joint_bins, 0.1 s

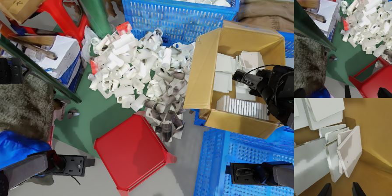R joints 6 79 39 1 13 -75, 382 -389 107, 77 -13 -63, 60 -19 77, 28. L joints 13 76 99 -83 7 11, 277 447 311, 50 0 -87, 2 -100 1, 92. Camera 46 27 794, 31 3 -95, 4 -100 -2

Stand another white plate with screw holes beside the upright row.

125 130 124 135 121 121 82 128 128 128 128 128 128 255
